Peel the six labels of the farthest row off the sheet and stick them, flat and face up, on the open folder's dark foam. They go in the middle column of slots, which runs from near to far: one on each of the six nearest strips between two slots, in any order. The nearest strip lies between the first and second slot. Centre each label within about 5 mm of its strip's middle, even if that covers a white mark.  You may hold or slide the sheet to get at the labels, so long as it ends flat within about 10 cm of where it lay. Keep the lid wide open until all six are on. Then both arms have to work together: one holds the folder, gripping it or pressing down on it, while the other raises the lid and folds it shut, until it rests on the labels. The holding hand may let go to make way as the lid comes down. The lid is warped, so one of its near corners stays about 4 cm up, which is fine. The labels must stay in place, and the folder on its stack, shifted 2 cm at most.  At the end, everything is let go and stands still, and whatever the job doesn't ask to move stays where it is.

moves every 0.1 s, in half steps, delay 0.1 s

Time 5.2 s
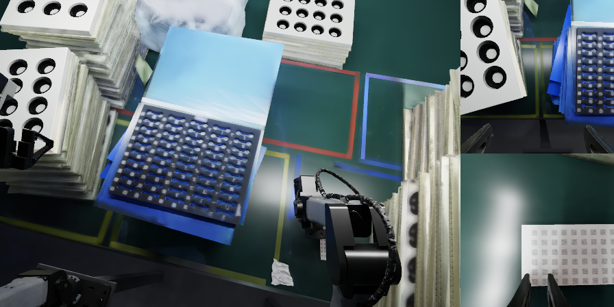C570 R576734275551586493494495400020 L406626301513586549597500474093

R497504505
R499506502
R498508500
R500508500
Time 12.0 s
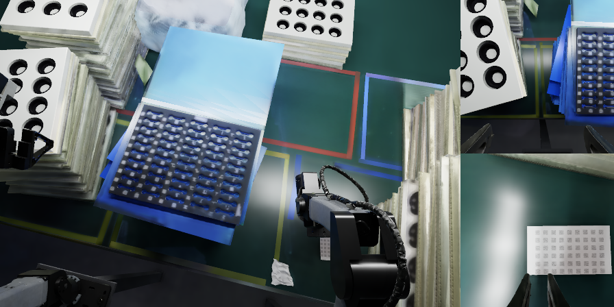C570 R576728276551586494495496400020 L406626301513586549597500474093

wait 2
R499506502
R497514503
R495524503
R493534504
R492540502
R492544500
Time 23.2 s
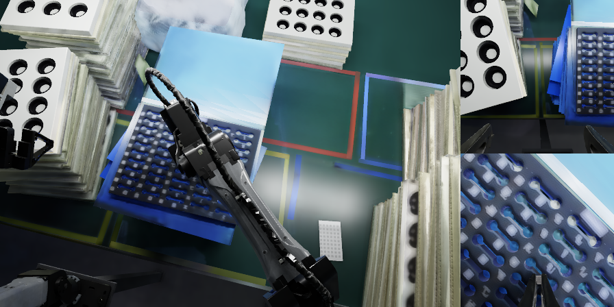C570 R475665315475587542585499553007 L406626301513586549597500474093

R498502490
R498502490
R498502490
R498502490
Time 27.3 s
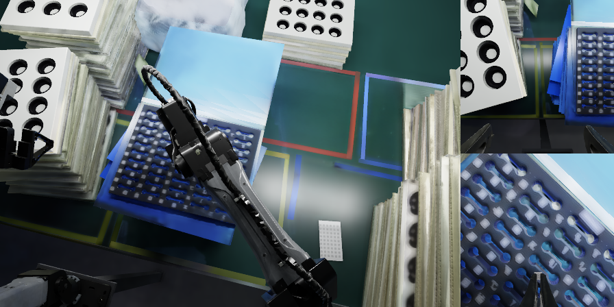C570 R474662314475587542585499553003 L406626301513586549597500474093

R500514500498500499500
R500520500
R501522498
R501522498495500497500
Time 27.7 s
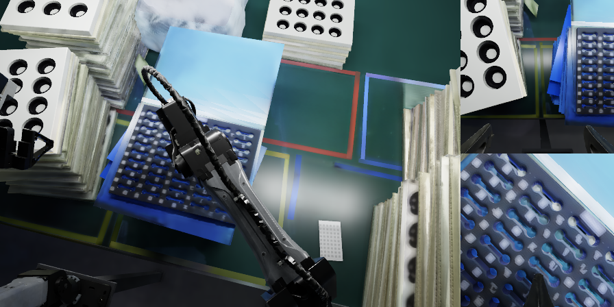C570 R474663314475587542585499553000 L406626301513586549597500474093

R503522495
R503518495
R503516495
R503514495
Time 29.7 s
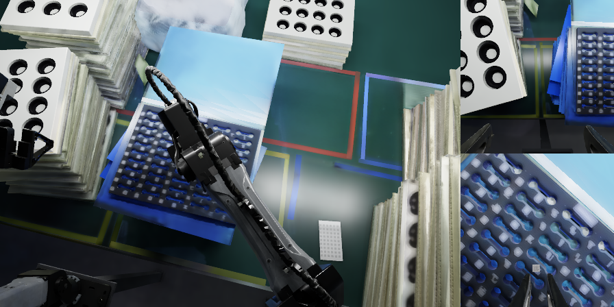C570 R477660312477587543588499548019 L406626301513586549597500474093

R651442460509562502500
R664452463509568502500
R664456463511570502500
R658460462511570502500
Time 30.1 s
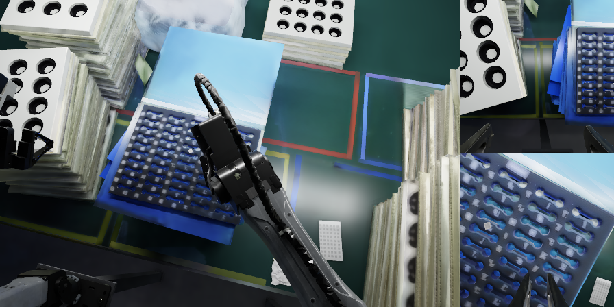C570 R499657303491588546597498523019 L406626301513586549597500474093

R659464458510572500500
R660468454508572500500
R663470449508572498500
R664480444506570499500
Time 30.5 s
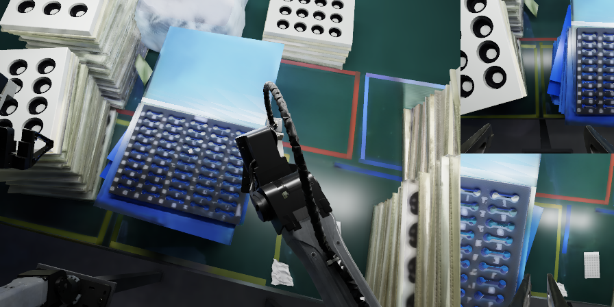C570 R523655298507588548599498489019 L406626301513586549597500474093

R662488439503570497500
R654514438501568498500
R646536440501568496500
R625568447501568496500
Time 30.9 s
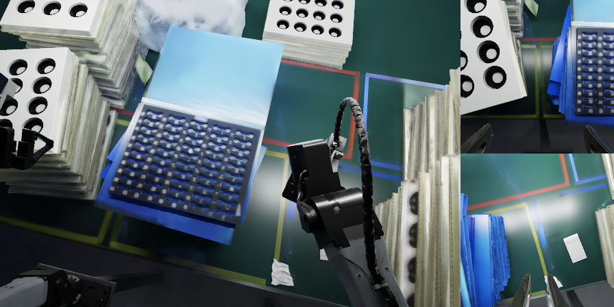C570 R548657289523588541589498455019 L406626301513586549597500474093

R608584462505568497500
R587598475509568496500
R575604486511568495500
R565616495511568495500
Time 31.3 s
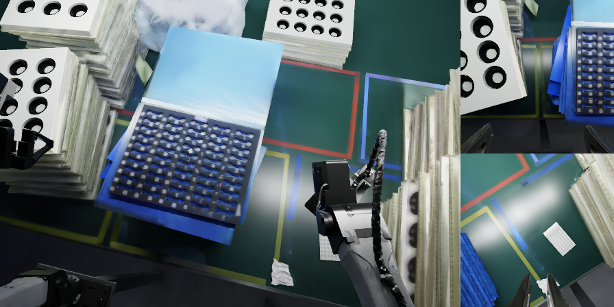C570 R563674281535590527570494429019 L406626301513586549597500474093

R561626496511570495500
R557628497513572493500
R553626500513572493500
R548626501513574493500
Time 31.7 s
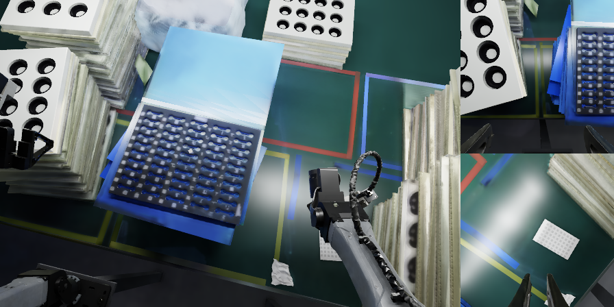C570 R571698277542590513544492410019 L406626301513586549597500474093

R543628500512574491500
R534610498512566491500
R530592503512558491500
R526558514514544490500
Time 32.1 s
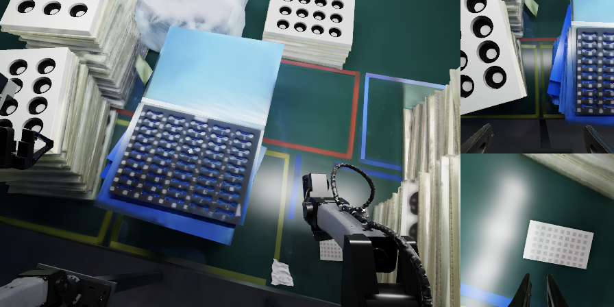C570 R574721274544590498513491401019 L406626301513586549597500474093

R525542517512530491500
R520524507508518490500
R519516502504512491500
R518506500500508490500
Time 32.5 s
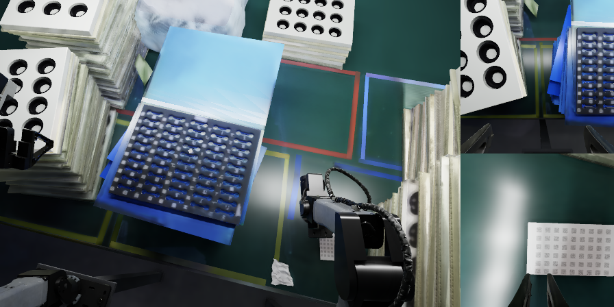C570 R575730276544590497499497400019 L406626301513586549597500474093

R518502498498506490500
R519496495498504490500
R519492493496504491500
R519490491496502491500
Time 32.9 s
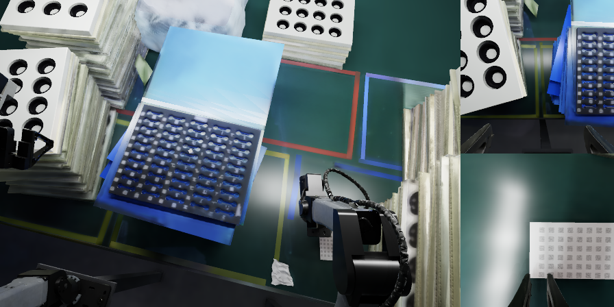C570 R575732277544590497497499400019 L406626301513586549597500474093

R518492490494502491500
R518492490494502491500
R516492490494502493500
R512494489495502495500
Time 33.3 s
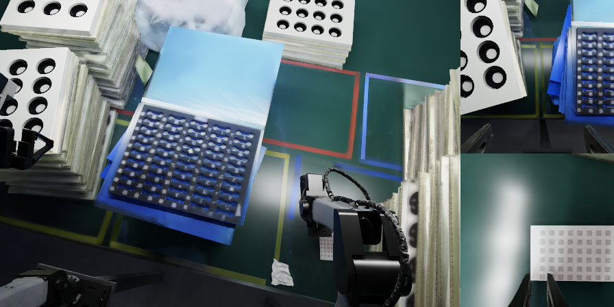C570 R576732277546589497496499400019 L406626301513586549597500474093

R506496490
R501498496
hold
hold
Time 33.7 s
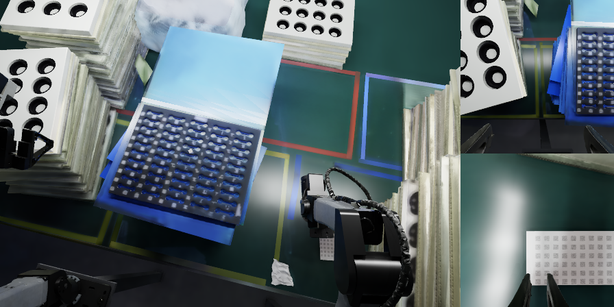C570 R578731276548588495496496400019 L406626301513586549597500474093

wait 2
R498506500
R496512501
R496518501
R496520501
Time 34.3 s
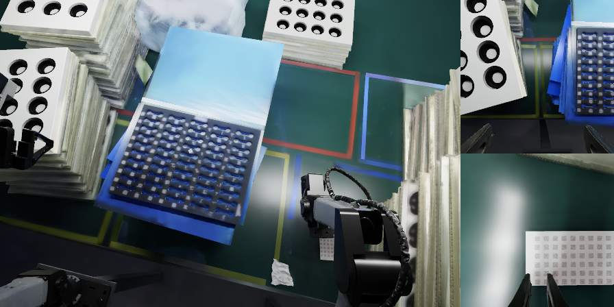C570 R578732275548588494495496400019 L406626301513586549597500474093

R495516505
R496512509
R496508509
R498506509
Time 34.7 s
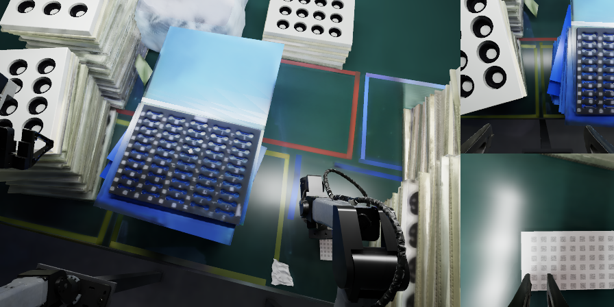C570 R578734275548588493495495400019 L406626301513586549597500474093

R498504509
R498504507
R496504507
R496504507
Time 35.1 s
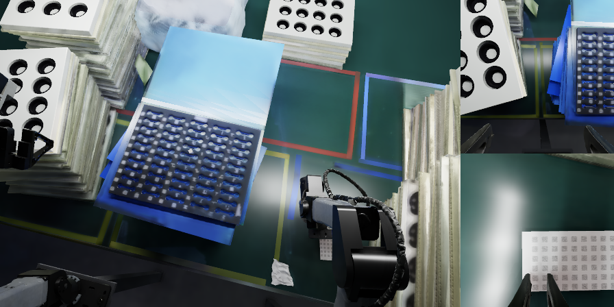C570 R578734275548588494495495400019 L406626301513586549597500474093

R497506505
R499506504
R499508502
R499508502
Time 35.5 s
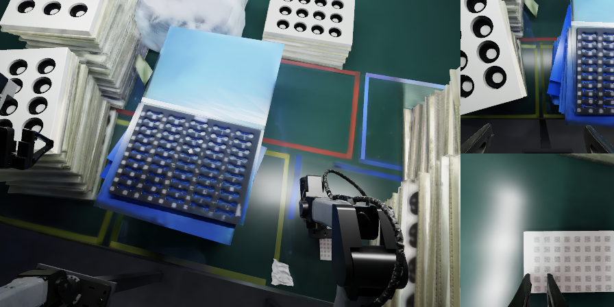C570 R578735275548588494495496400019 L406626301513586549597500474093

R498508500
R496506499
R496504499
R498504499
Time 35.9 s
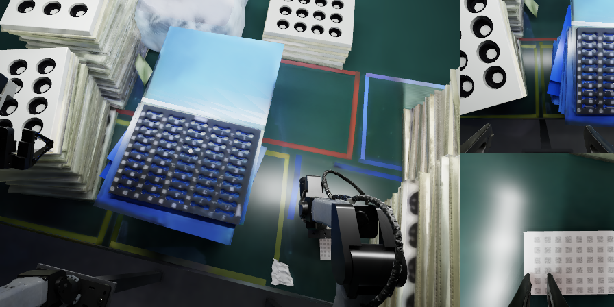C570 R578735276548588495495497400019 L406626301513586549597500474093

R498506499
R498504499
R496504499
R497504497
R497504497
R498504499
R497504497
R497504497
R497504497
R497504497500500500487
R497504497500500502487
R496504493496500501494
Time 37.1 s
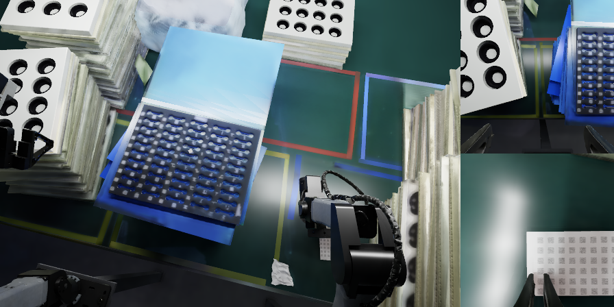C570 R578735276549587496495498400010 L406626301513586549597500474093

R496504493
R497504495
R497504495
R498494499
R499486502
R497450503497498503500
R494416501
R493370504499476502500
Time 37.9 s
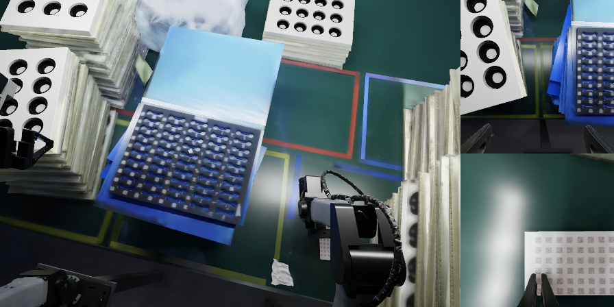C570 R577735275548587494495496400007 L406626301513586549597500474093

R492332510502456501500
R485318508500440500500
R480324503496432499500
R472336496491428498500
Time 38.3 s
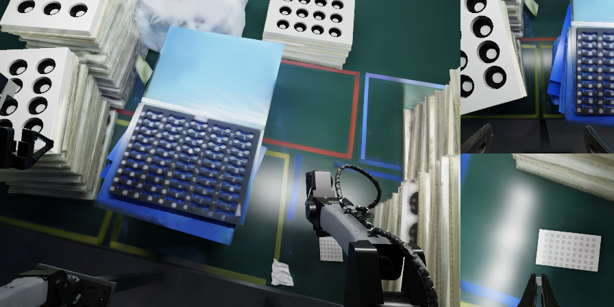C570 R576712279547588507513501401007 L406626301513586549597500474093

R469342489489426496500
R465344490489424496500
R462340495489424496500
R454334507493424498500
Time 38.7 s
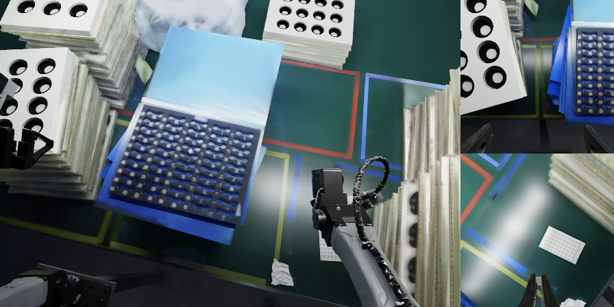C570 R571690280543588521546499411007 L406626301513586549597500474093

R448332508495424497500
R436342507495424497500
R425350504495424497500
R403372507495424497500
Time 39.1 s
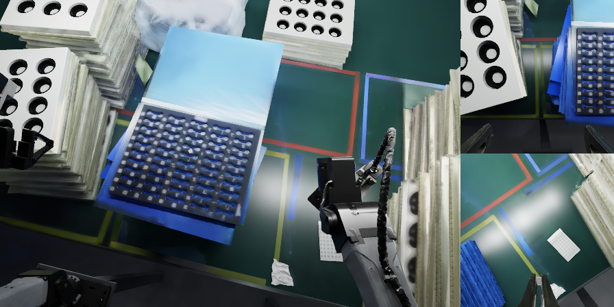C570 R562667285533588535574499433007 L406626301513586549597500474093

R387386511496426499500
R372418514498426499500
R367446521496428499500
R364474524496430499500
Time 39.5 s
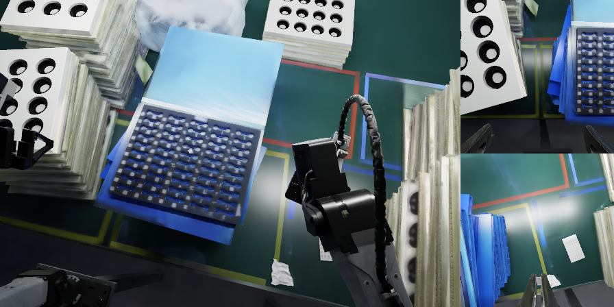C570 R542652291518588544594498465007 L406626301513586549597500474093

R361478531500430500500
R358474536504430501500
R357466538507430502500
R354462543507430504500
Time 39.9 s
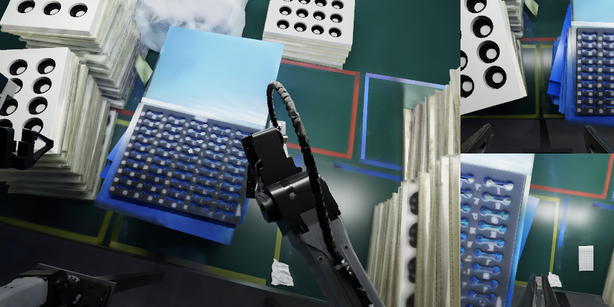C570 R519653296503590543600496500007 L406626301513586549597500474093

R354464541507430504500
R355470539507430504500
R356474533505428505500
R375482526505440505500
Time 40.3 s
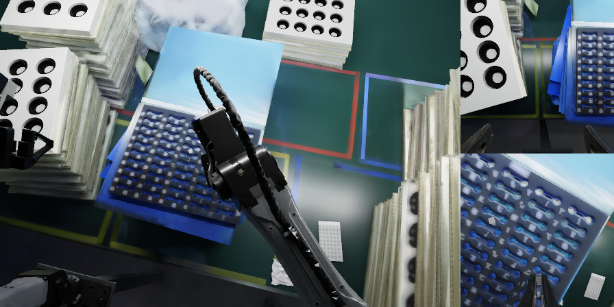C570 R494653304487590542594498533007 L406626301513586549597500474093

R394488519503452503500
R424494508503470503500
R442494506503482503500
R465492498503490503500
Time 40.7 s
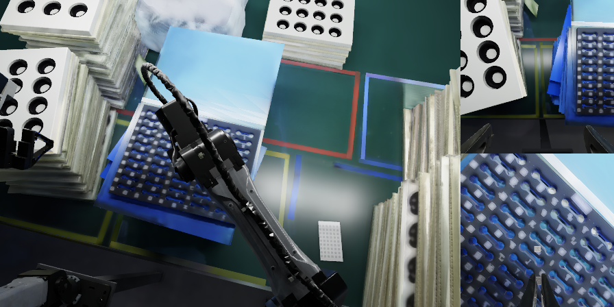C570 R476657308479590538585498552007 L406626301513586549597500474093

R476486502505492505500
R486480501505494505500
R491476504508496506500
R491476504508496506500
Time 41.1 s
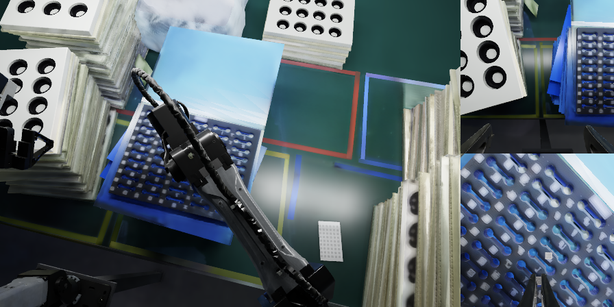C570 R473660308479590537584498554007 L406626301513586549597500474093

R491476504508496506500
R492474502505496505500
R492472502505496505500
R492474502505496505500
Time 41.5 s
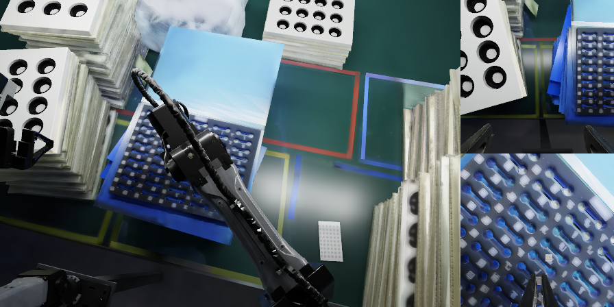C570 R473660308478590537584498554007 L406626301513586549597500474093

R494476499505496505500
R498484499
R498484500
R500486500
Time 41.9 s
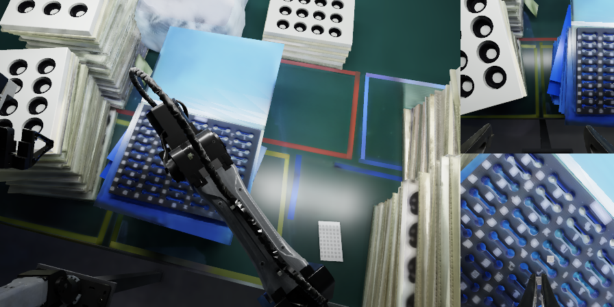C570 R472659309476589538583498556007 L406626301513586549597500474093

R502486500
R502486500
R502488500
R502488500
R502490500
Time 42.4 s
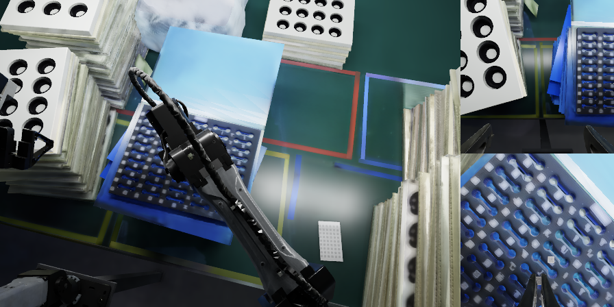C570 R472658309476589538583498556007 L406626301513586549597500474093

R501496498
hold
R502504500
R502506500
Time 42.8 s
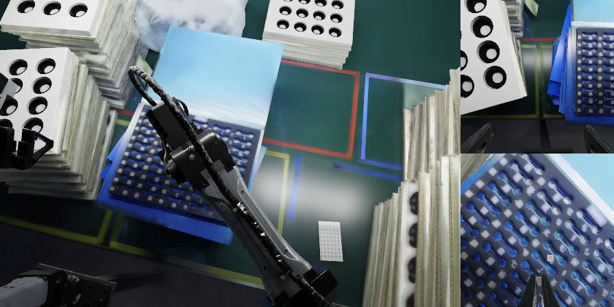C570 R472656309475588539583498556007 L406626301513586549597500474093

R502504500
R500504500
hold
hold
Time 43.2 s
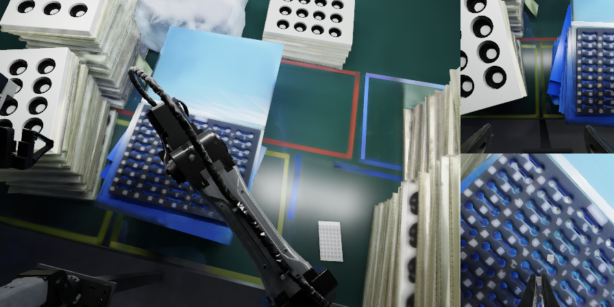C570 R472657308475589539583498556007 L406626301513586549597500474093

R500508500
R502516500
R502526500
R500526500
R497518505
R496512507
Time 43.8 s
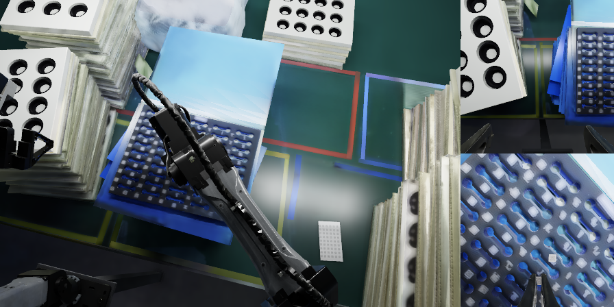C570 R473662307477590537583498556007 L406626301513586549597500474093

R496506507
R497504505
R497502505
R497502505
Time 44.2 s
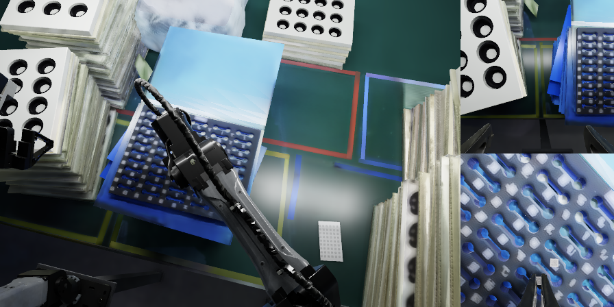C570 R473665308476589538583498556007 L406626301513586549597500474093

R497500505
hold
hold
hold
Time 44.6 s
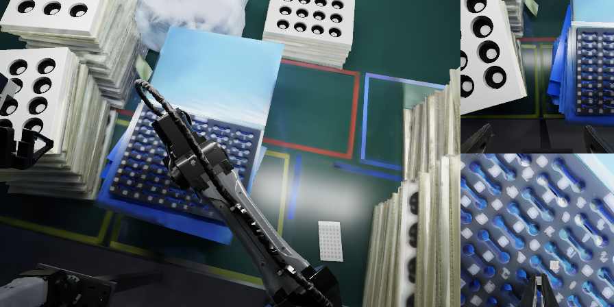C570 R472665308475589539583498556007 L406626301513586549597500474093

hold
R502500500500502500512
R502500500500502500512
R501488498502502501508
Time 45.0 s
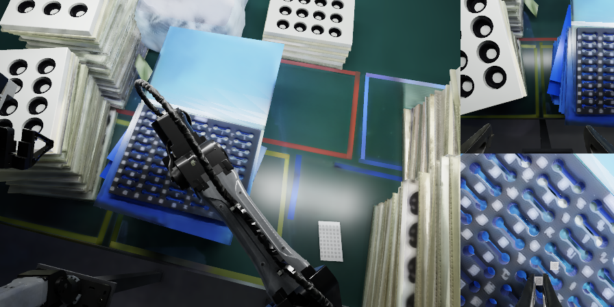C570 R472665308475589539583498556014 L406626301513586549597500474093

R501474498503500503500
R501470498500500500500
R500470500495500497500
R500480502493502496500
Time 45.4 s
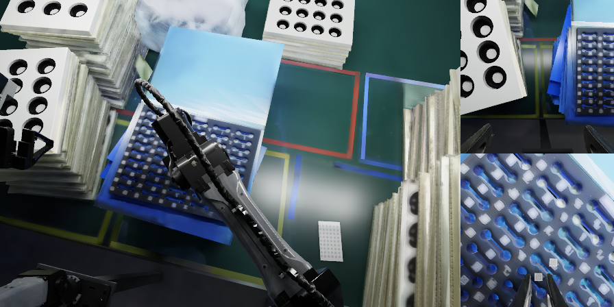C570 R472662308475588540583498556018 L406626301513586549597500474093

R500508500490500494500
R504552493483500490500
R505568495483500488500
R501558498485500489500
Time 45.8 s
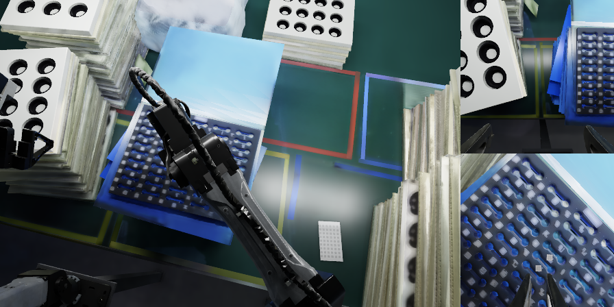C570 R472655308474587541583499556018 L406626301513586549597500474093

R502548500488500493500
R500540500490500494500
R498536500493500496500
R499536502493500496500
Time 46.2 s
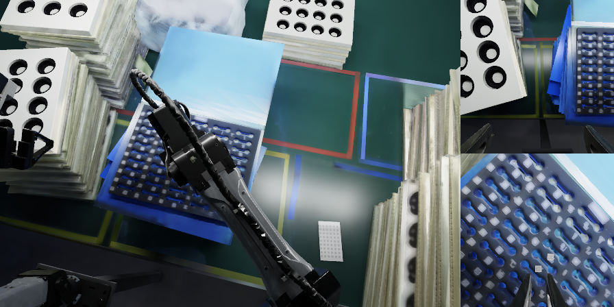C570 R472658308475588539583498556018 L406626301513586549597500474093

R499536502493500496500
R499534502493500496500
R500526500493500496500
R500510500
R500494500
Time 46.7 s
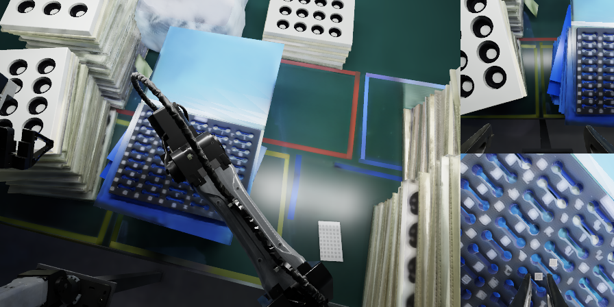C570 R472663308478591536583498556018 L406626301513586549597500474093

R500484502
R500488500
R502492500
R502494500
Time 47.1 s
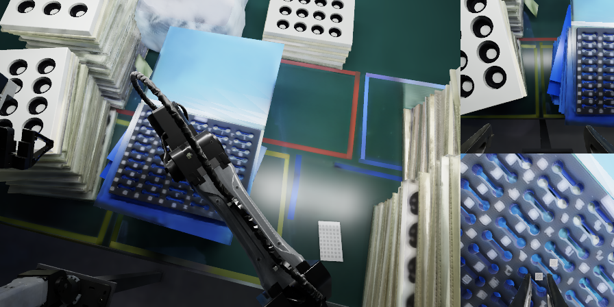C570 R472663308478591535583498556018 L406626301513586549597500474093

R500494500
R500494500
R500494500
R500494502
R500496500
R500496500
hold
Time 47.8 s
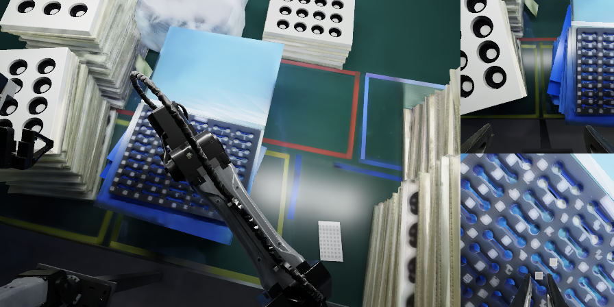C570 R472662308477591536583499556018 L406626301513586549597500474093

hold
R500500500500502500482
R500504500500502500482
R500508500500500500494
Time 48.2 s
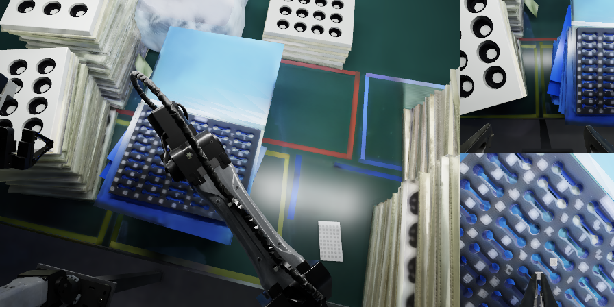C570 R472662308477591536583499556003 L406626301513586549597500474093

R500514502
R500518502498500499500
R500518502
R500516500498500499500
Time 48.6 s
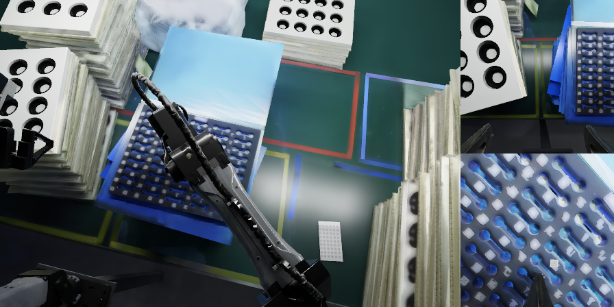C570 R472664308478591535583499556000 L406626301513586549597500474093

R500520498
R500522498
R501520498
R501514498
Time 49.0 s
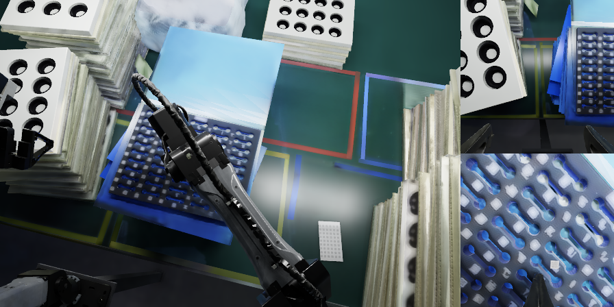C570 R472665308478591535583499556000 L406626301513586549597500474093

R501514498
R501514498
R501514498
R501514498
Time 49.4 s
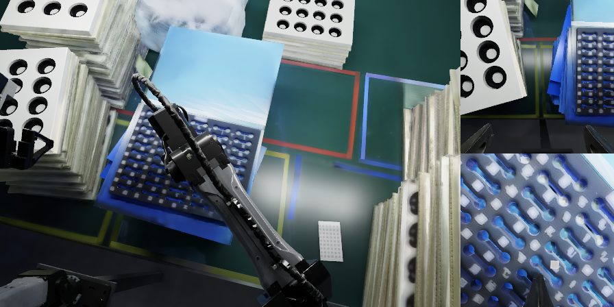C570 R472665308478591535583499556000 L406626301513586549597500474093

R501514498
R502514500
R501514498
R500502500
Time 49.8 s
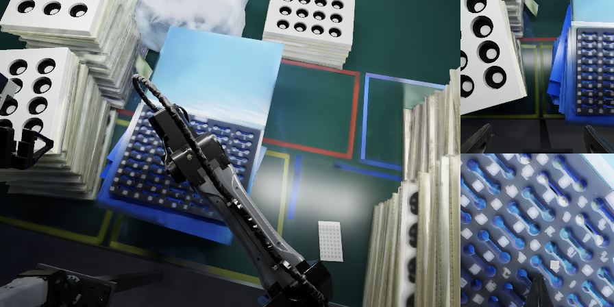C570 R472665308477591536583499556000 L406626301513586549597500474093

R498490500500500500500
R500478500502500501500
R500466500505500503500
R501454498507500504500
R501440498510500506500
R515432494510506506520
R527424492510512506520
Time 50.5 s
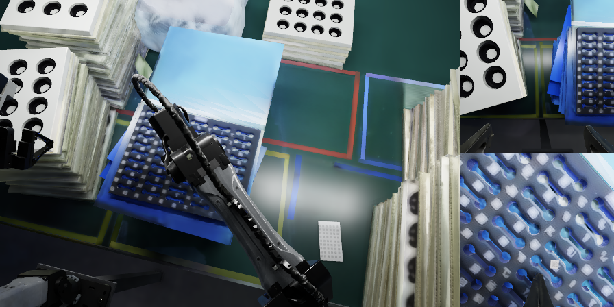C570 R472664308478591535583499556002 L406626301513586549597500474093

R560418484510526506515
R589422475509536504500
R627434472509552502500
R649442479513562501500
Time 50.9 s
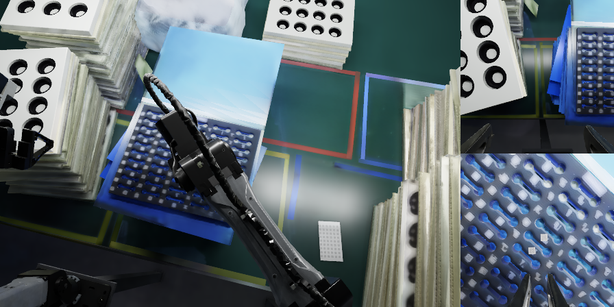C570 R480659303480591536588500547019 L406626301513586549597500474093

R657452479515568501500
R656456481515570501500
R654460482515570501500
R655462479515570501500
